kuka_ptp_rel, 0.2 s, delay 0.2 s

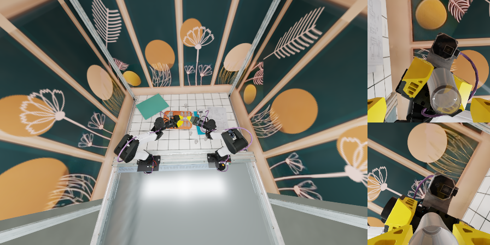R joints 29 85 23 78 -39 74, 272 -49 243, 38 90 21, 49 0 -87, 31. L joints -35 79 31 48 35 -87, 263 5 229, 34 -94 -1, -5 -2 100, 68. Camera -167 -11 946, 49 0 -87, -3 -100 -2

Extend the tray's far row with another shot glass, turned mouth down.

R: PTP_REL {A1 -0.17, A2 0.19, A3 0.01, A4 0.23, A5 -0.18, A6 0.06}
R: GRIP(18.3)
L: PTP_REL {A1 -0.28, A2 0.48, A3 0.41, A4 -0.11, A5 -0.08, A6 0.02}
L: GRIP(69.5)
